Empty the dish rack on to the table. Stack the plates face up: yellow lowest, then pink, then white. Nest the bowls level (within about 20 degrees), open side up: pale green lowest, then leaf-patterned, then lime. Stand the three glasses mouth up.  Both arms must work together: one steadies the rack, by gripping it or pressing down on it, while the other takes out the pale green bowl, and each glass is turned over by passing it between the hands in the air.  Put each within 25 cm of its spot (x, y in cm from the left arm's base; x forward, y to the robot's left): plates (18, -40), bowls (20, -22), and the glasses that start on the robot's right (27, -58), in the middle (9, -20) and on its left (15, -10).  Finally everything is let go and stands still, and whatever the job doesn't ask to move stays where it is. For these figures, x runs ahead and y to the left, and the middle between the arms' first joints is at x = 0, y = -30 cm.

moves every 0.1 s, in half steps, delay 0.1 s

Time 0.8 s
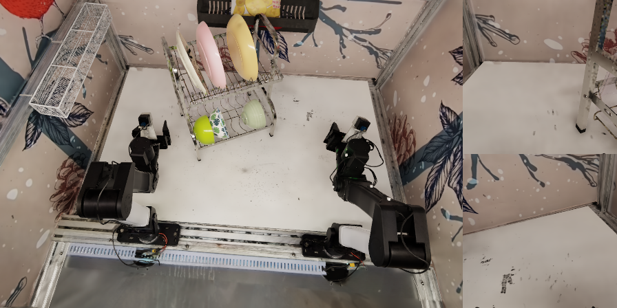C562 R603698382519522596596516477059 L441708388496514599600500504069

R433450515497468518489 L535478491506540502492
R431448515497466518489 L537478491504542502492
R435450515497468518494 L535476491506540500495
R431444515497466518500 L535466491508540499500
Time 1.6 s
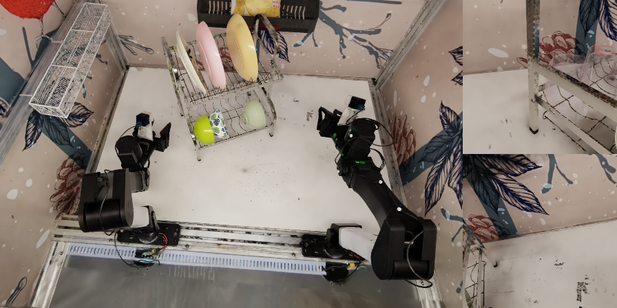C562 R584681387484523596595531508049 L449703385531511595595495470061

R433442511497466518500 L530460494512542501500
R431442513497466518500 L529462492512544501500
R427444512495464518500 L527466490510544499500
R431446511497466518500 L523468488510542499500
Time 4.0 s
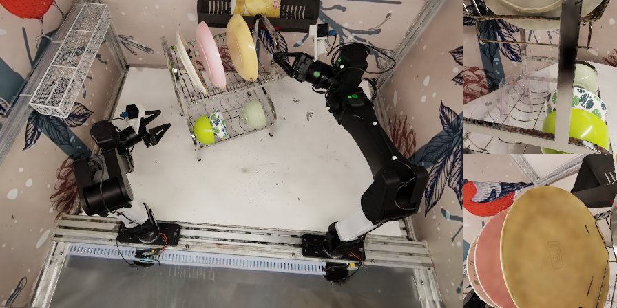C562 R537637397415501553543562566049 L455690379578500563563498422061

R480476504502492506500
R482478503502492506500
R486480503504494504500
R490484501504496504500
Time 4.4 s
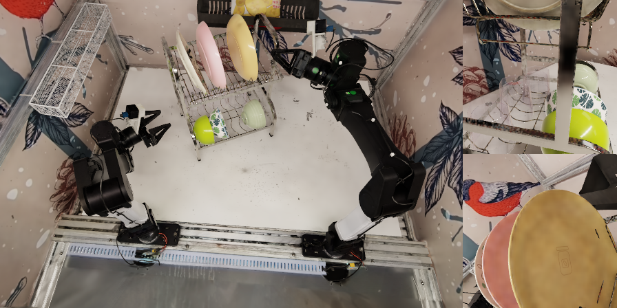C562 R535634398413500550539563567049 L455690379578500563563498422061

R492488501
R492490501
R494492500
R494492500
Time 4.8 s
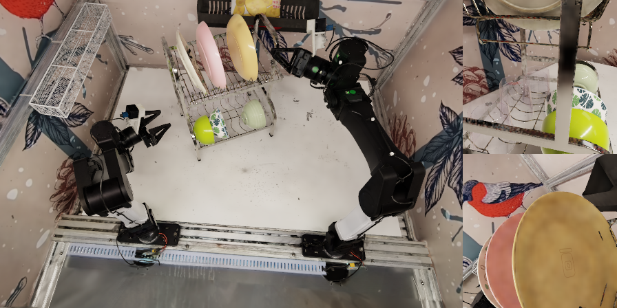C562 R534634398413499550538563568049 L455690379578500563563498422061

R494494502
R496496502
R498496502
R500496500
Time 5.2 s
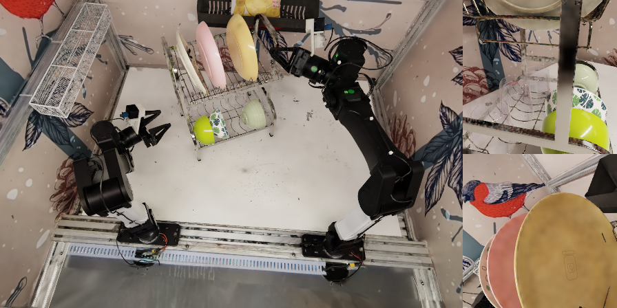C562 R534633398413498549537563568049 L455690379578500563563498422061

R500496500
hold
hold
hold
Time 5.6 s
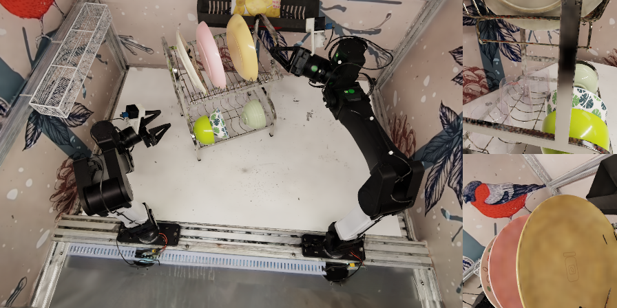C562 R534633398413497549537562569049 L455690379578500563563498422061

hold
R474492506 L529494510500514500500
R449482510500500498500 L556488518500530500500
R437478515 L549490516498528500500
R441488521496506494500 L533498505496518500500
R458502527494510494495 L534502503494516498500
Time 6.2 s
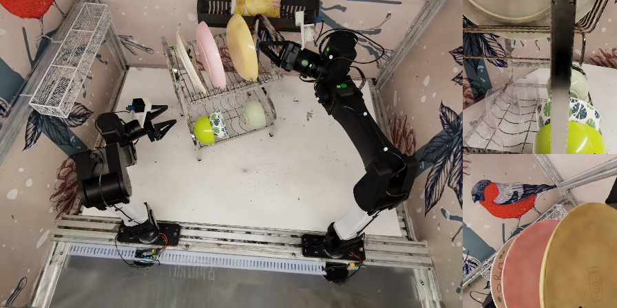C562 R523627397411495545533561572049 L461688382585500553553499415061

R468512531494510494495 L551500510496522500500
R472518530494510494494 L557496516498522500500
R474516530494510494500 L553498514498520500500
R472512530496508494493 L543504511498512500500
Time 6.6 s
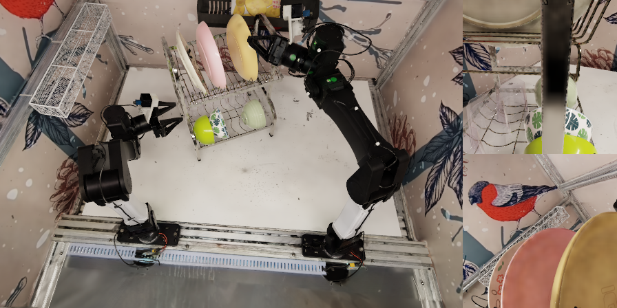C562 R517627401412497547535561571041 L468687384590500545545498410061

R472510528496508496495 L541506513498508500500
R484512523498506496461 L529504510498504500460
R495516516496506496464 L515504509500500500460
R503510510498506496486 L505504508500496500460
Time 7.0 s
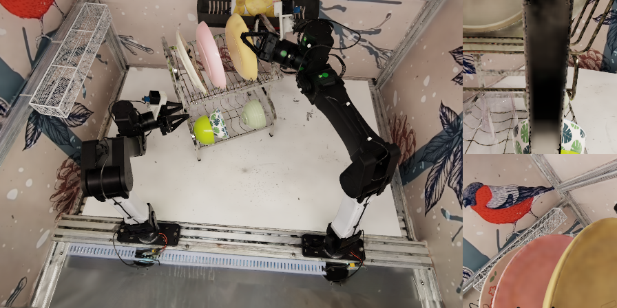C562 R513627404412498548536562570006 L473687384592500539539497408022

R504506504500504496495 L501504510500494500478
R504506504500504496495 L499504512500492500483
R504506504500504496495 L499504512500492500483
R504506504 L499504512500492500483
R510494505496504504495 L499504512500492500490
R519480507493504511495 L499504512500492500490
R523464506491504517495 L499504512500492500490
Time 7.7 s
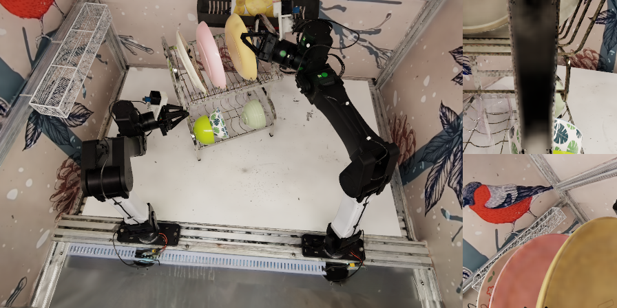C562 R513627404413498548537562569006 L473687384592500538538497408018

R522446504490502523495 L497504512500492500490
R522420494494500521495 L499504512500494500490
R519396484497498518495 L499504512500494500490
R517408483501498514495 L497504512500494500490
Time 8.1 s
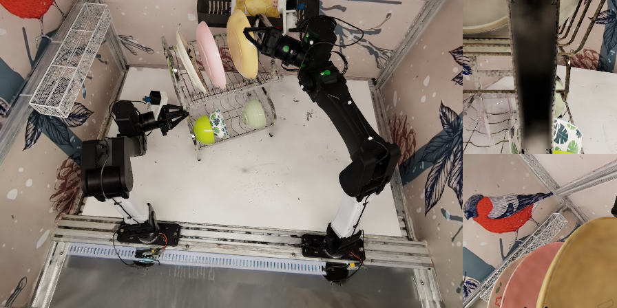C562 R515622405413495550534568565006 L473687384592500538538498408018

R520420468501498510495 L497504512500494500490
R523440460496498506495 L499504512500494500490
R525446456494498504495 L499504512500494500490
R530436444 L499504512500494500490
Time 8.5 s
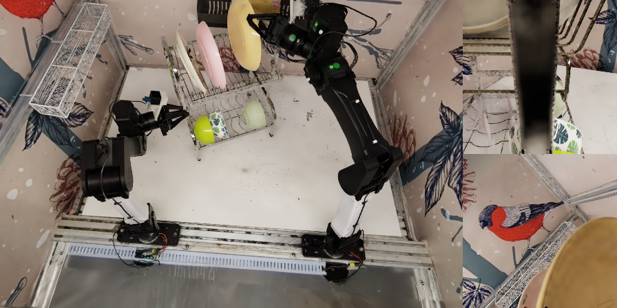C562 R516613402413495550532570563006 L473687384592500538538498408018

R533426433507500508495 L497504512500494500490
R535420429509500509495 L497504512500494500490
R533426435511500509495 L499504512500494500490
R526444448509500507495 L499504512500494500490
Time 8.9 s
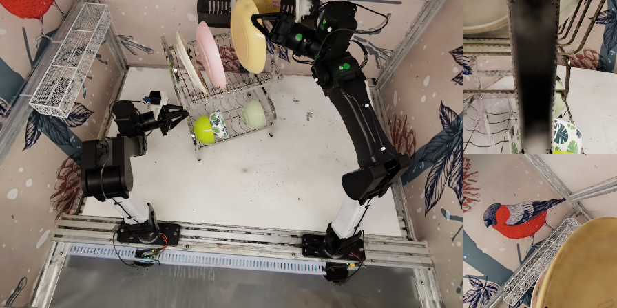C562 R519606395414494550532570564006 L473687384592500538538498408018

R519464462504500506495 L497504512500494500490
R516476471 L497504512500494500490
R516478473 L499504512500494500490
R518472471 L499504512500494500490
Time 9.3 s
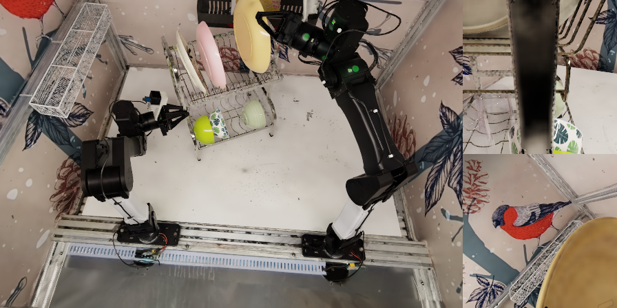C562 R520604392414494550532570564006 L473687384592500538538498408018

R519464464504500506495 L499504512500494500490
R517462467506500506495 L497504512500494500490
R516464471507498508495 L499504512500494500490
R514466477507500508495 L499504512500494500490
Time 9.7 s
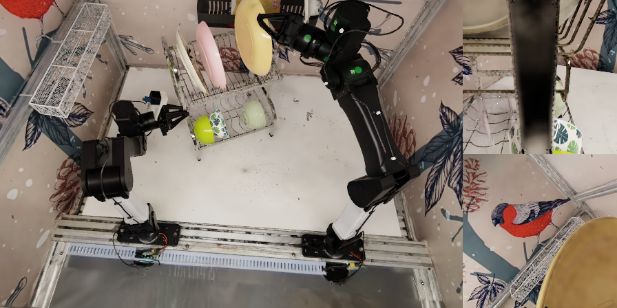C562 R521604390414495550532571563006 L473687384592500538538498408018

R512468479507500508495 L497504512500494500490
R512470479507500508495 L497504512500494500490
R512470479507498508495 L499504512500494500490
R511470481508498505495 L499504512500494500490
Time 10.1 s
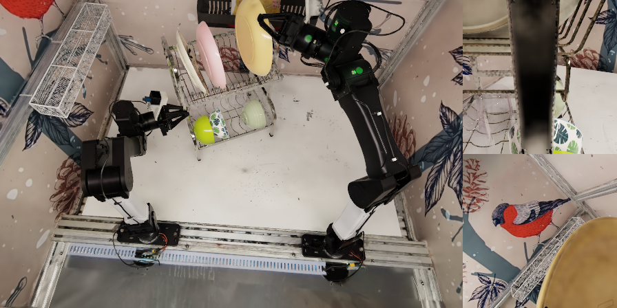C562 R522604389414495550532571562006 L473687384592500538538498408018

R509472487508500505495 L499504512500494500490
R503482492506498504495 L497504512500494500490
R500492496 L497504512500494500490
L499504512500494500490
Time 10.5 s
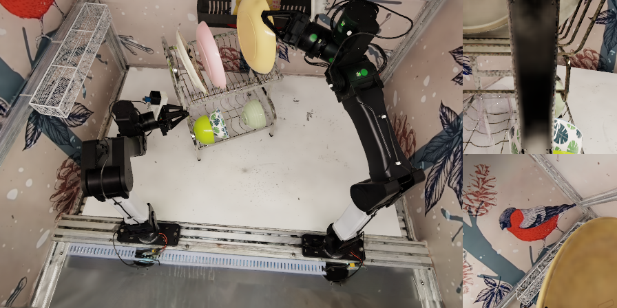C562 R523599388414490550530570565006 L473687384592500538538498408018

R498504502 L499504512500494500490
R498504502 L497504512500494500490
R498504502 L497504512500494500490
R498504504 L499504512500494500490
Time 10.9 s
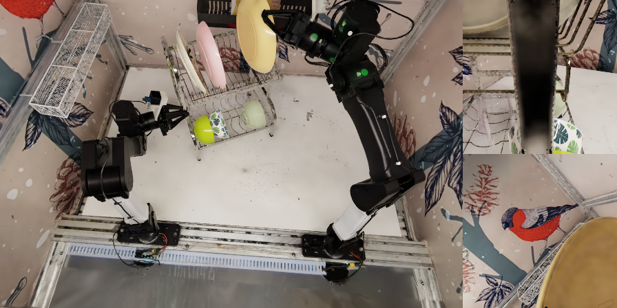C562 R523599387414490549530569566006 L473687384592500538538498408018

R498504504 L499504512500494500490
R498504504 L497504512500494500490
R498504504 L499504512500494500490
R498504504 L499504512500494500490
R498504504 L499504512500494500490
R517510481503506490495 L499504508
R535516457506510479495 L500504502500496500490
R546520444508512475495 L500504500
R555520428510514471495
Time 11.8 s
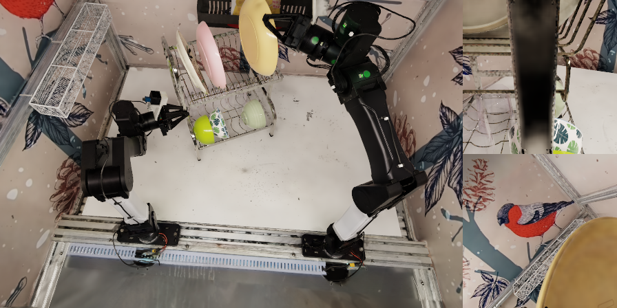C562 R526602384414495551535567565006 L473687384592500538538498408018

R556526425512514469495 L500504500
R553542434509514467495
R550562444505516463495 L500504500
R546576452501518462495
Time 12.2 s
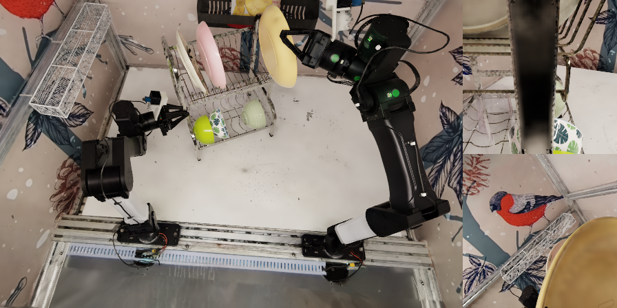C562 R533602372416500555545558568006 L473687384592500539538498408018

R543582457499518462495 L500504500
R541590461499518462495 L500504500
R541596465501518462495
R538596471501516464495 L500504500
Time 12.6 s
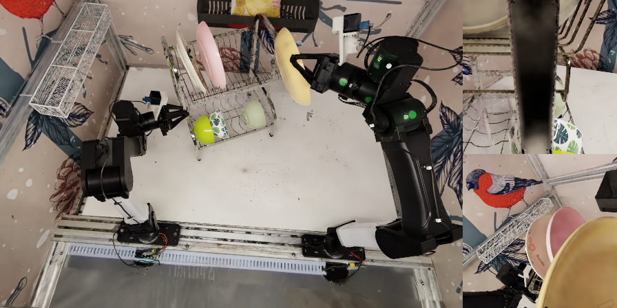C562 R540611364422512561558548565006 L473687384592500539539498408018

R533600479499516462495
R527602486499516462495
R525608488499516462495
R521612488499514462495 L500504500
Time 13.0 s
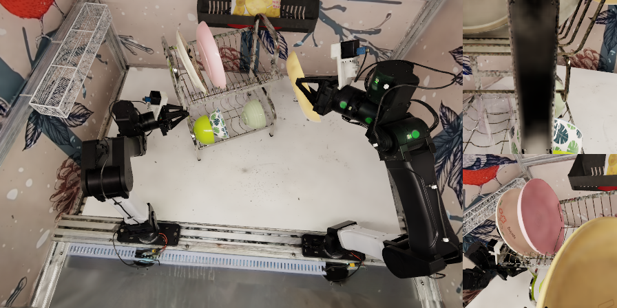C562 R545624360430524567570538560006 L473687384592500539539498408018

R521608490499514462495
R521604492501516462495 L500504500
R518578497502512470495
R520580496502512470495 L500504500
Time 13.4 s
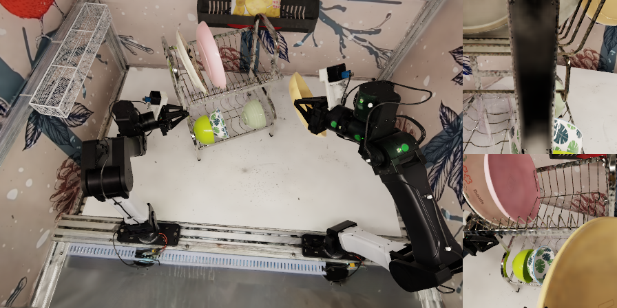C562 R547642358440538570580525555006 L473687384592500539539498408018

R522582498503514468495 L500504500
R522596494501514466495
R518574497504512472495 L500504500
R520570502506514471495
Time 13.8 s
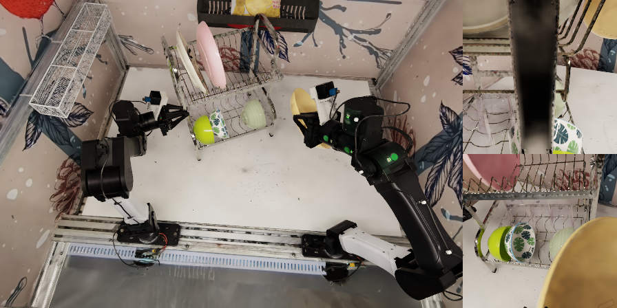C562 R550656356450547572585513551006 L473687384592500539539498408018

R520572502506514471495
R522584498505516467495
R520566500506514473495
R522566502506514473495 L500504500
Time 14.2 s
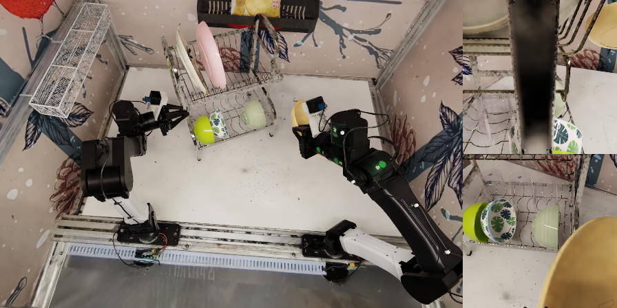C562 R551668354460554574588502547006 L473687384592500539539498408018

R524568504508516471495
R526584500505518467495
R522568500504514472495 L500504500
R526568502506516471495 L500504500
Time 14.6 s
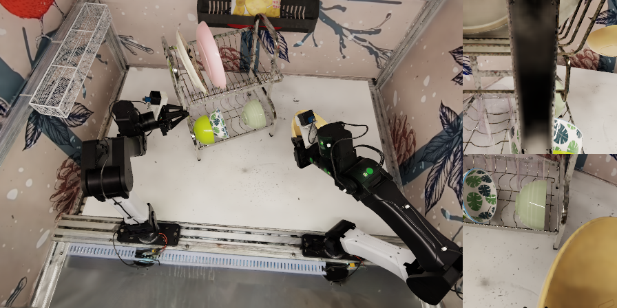C562 R553680353471559575590490543006 L473687384592500539539498408018

R528568504508518471495
R528586498505518467495 L500504500
R528570500504516472495
R530568502504518472495
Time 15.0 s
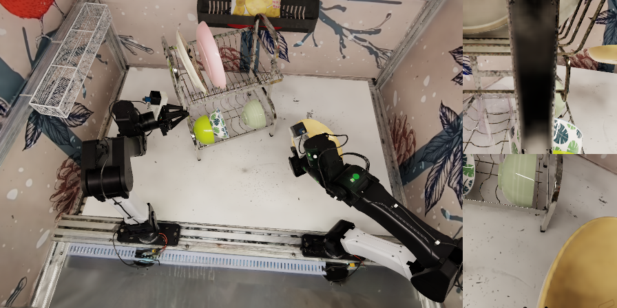C562 R556692352482562577590478539006 L473687384592500539539498408018

R530572502506520469495
R530590498503520466495 L500504500
R530574496502518472495 L500504500
R534570497504520472495
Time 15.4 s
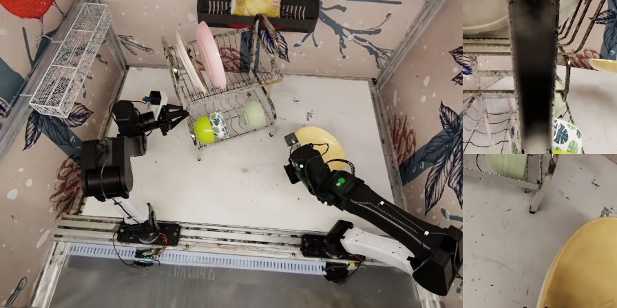C562 R558704352495564577587466535006 L473687384592500539539498408018

R534570499506522471495 L500504500
R536588495503522466495
R536574493502520470495
R536570493504518474495
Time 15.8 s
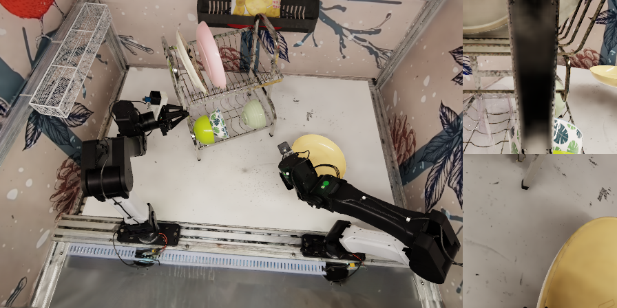C562 R560716351507565576584456531006 L473687384592500539539498408018

R536568495506518477495 L500504500
R536580493506516475495
R533580491504514480495 L500504500
R528566496507510485495
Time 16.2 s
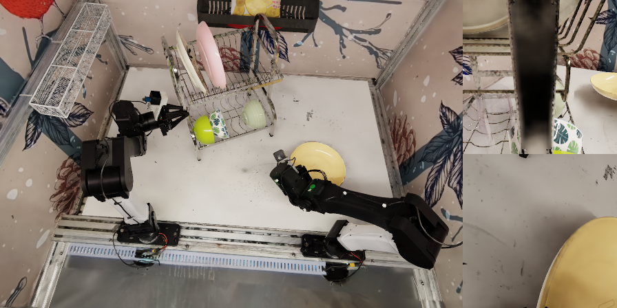C562 R562728350516565574582449527006 L473687384592500539539498408018

R522548498509508491495
R522540498509508491495 L500504500
R522532498507508491495
R524528496507506489495 L500504500
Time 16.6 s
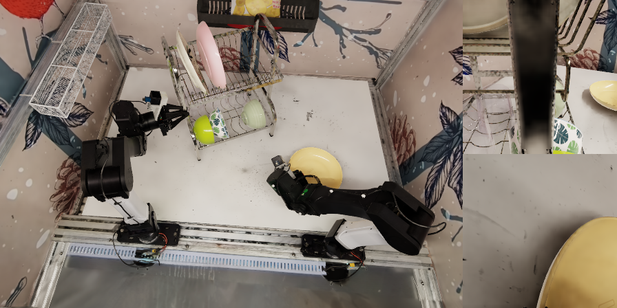C562 R562734351516564575582450526006 L473687384592500539539498408018

R526518494505506488515
R529514490503506488515 L500504500
R527514488501504488512
R531516486499504486500
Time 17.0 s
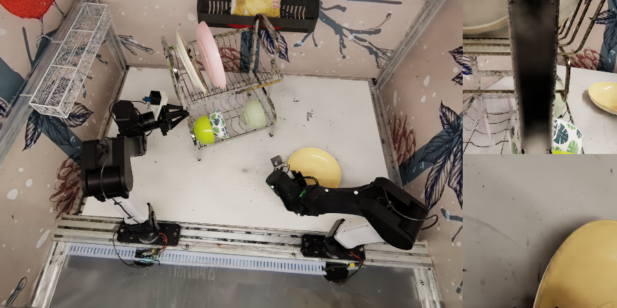C562 R561735353515561577584450523020 L473687384592500539539498408018

R533518483497504484500
R533518481497504482500
R530506476495504484500
R522490472495502488500
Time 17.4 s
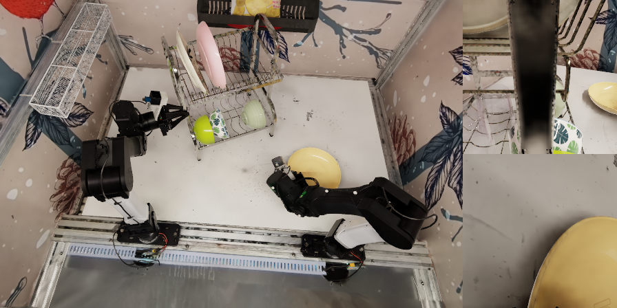C562 R563736352518561577582448522020 L473687384592500539539498408018

R511476465497502492500 L500504500
R505466459
R496454470498500504507 L500504500
R489442483499500512507 L500504500
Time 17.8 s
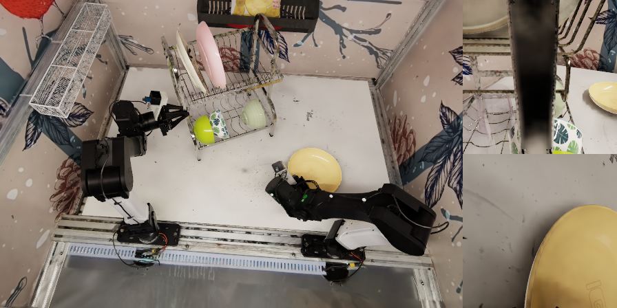C562 R562732346518561577580446525023 L473687384592500539539498408018

R478428502500496522511
R467424509496490526508
R471446508494488521500 L500504500
R465446513492484523508
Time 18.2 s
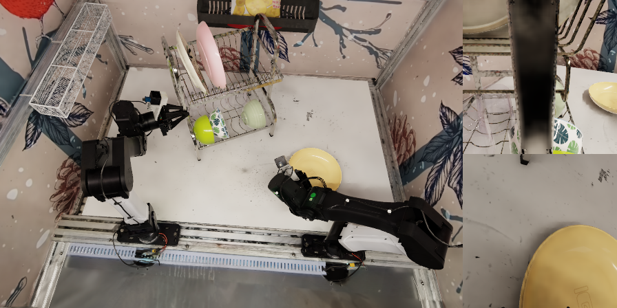C562 R559719348509560580587456523034 L473687384592500539539498408018

R459446515490480525507
R453436518492480529500 L500504500
R446424522495478533507
R444424522495476535507
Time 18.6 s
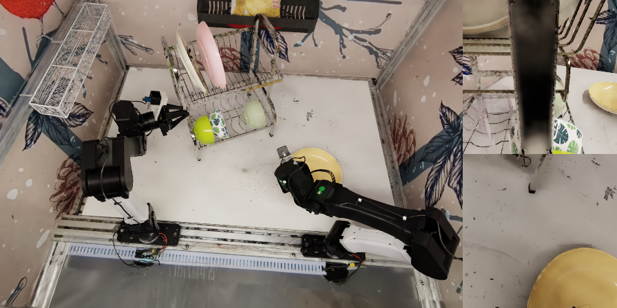C562 R555712350499561579590465527042 L473687384592500539539498408018

R442420525495474535500
R453440516496478526500 L500504500
R449436514496476528500
R447432516496476530500
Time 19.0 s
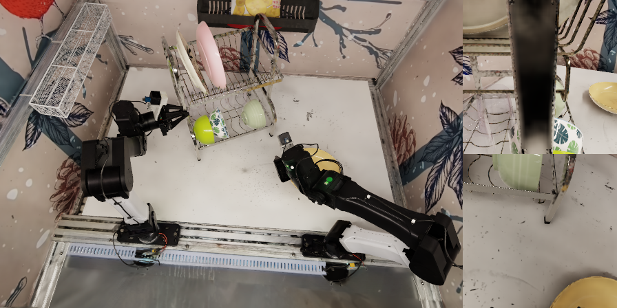C562 R549702355485561578592479534047 L473687384592500539539498408018

R442414525499476534500
R447426520500478530500 L500504500
R447428518500478530500
R447424518498476532500
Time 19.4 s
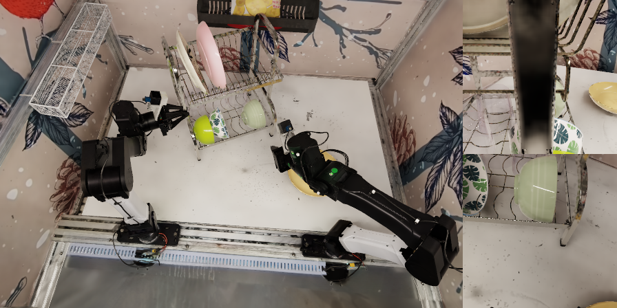C562 R544693359473559576591491540047 L473687384592500539539498408018

R440406525501476536500 L500504500
R447416518502478532500
R447418514502478532500 L500504500
R447416516501478534500 L500504500
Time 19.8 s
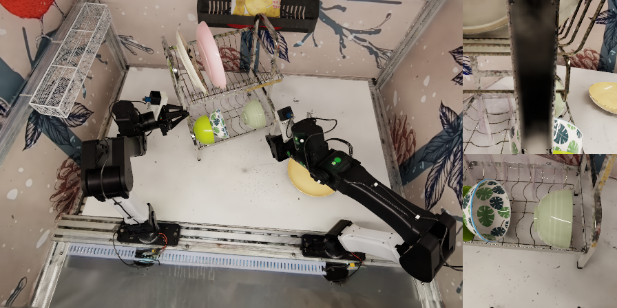C562 R539683363461555574589501546047 L473687384592500539539498408018

R442400525501478540500 L500504500
R451412518503480536500
R451410514503478536500
R447408516503478538500 L500504500
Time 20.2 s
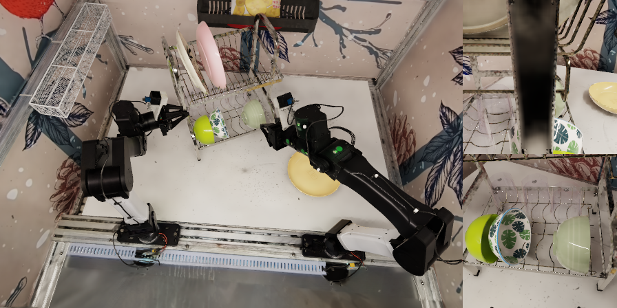C562 R533674367451550571586513550047 L473687384592500539539498408018

R442390523505476542500 L500504500
R453406514507480536500
R453402514507478538500 L500504500
R449398516507478540500 L500504500
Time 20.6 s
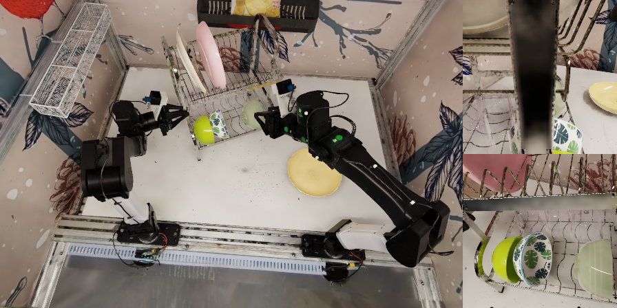C562 R528665370441544568581524554047 L473687384592500539539498408018

R444386524507476544500 L500504500
R442380525508476546500 L500504500
R442378525510476547500
R445384520509476543500
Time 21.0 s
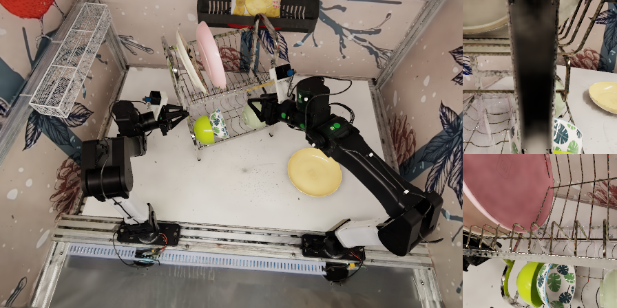C562 R521655376431534564572537558047 L473687384592500539539498408018

R444386522509476543500 L500504500
R448390522509476543500 L500504500
R453394520511476541500
R467412509511480533500 L500504500
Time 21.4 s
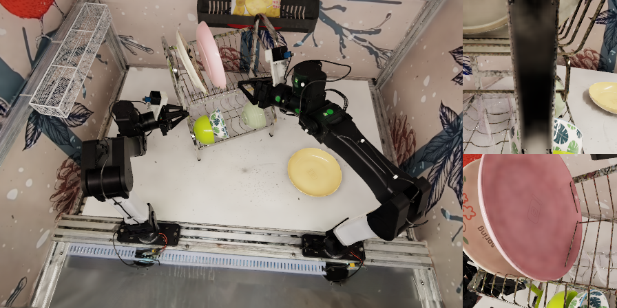C562 R513645382422522559561549562047 L473687384592500539539498408018

R472418502510482529500
R476420500512484525500 L500504500
R476422502512484523500
R478428502512486521500
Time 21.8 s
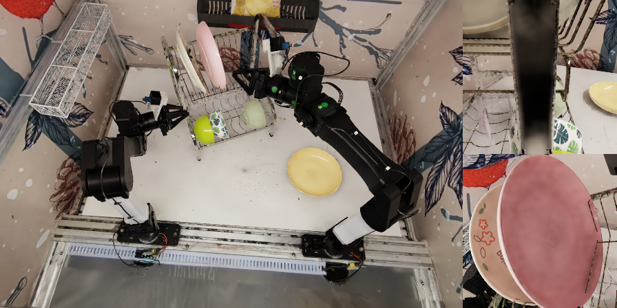C562 R510640385419516556555554564047 L473687384592500539539498408018

R482436499512486519500
R486440497511486517500
R486440495511486517500 L500504500
R488440497511488517500
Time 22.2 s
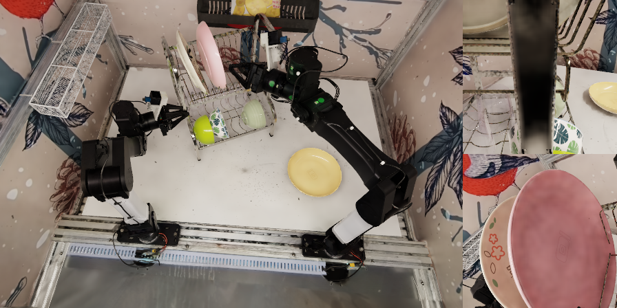C562 R507637387417511554550557565047 L473687384592500539539498408018

R490440497513488517500
R492446495513490513500
R495450490513490511500
R497452488513492509500
